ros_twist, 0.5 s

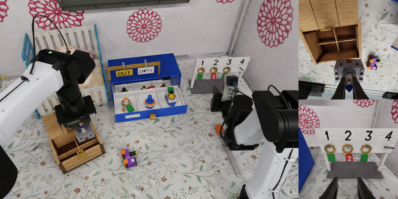R 426 -367 114, 99 -13 -10, -13 -99 1, 33. L 305 130 165, -1 -1 -100, 24 -97 1, 14. Camera -119 2 745, 65 -12 -76, -18 -98 0

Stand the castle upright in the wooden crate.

right_twist: {linear: {x: 0.000, y: 0.000, z: 0.000}, angular: {x: 0.00, y: 0.00, z: 0.00}}
right_gripper: {position: 0.034}
left_twist: {linear: {x: 0.005, y: 0.004, z: -0.035}, angular: {x: 0.01, y: -0.01, z: 0.03}}
left_gripper: {position: 0.000}
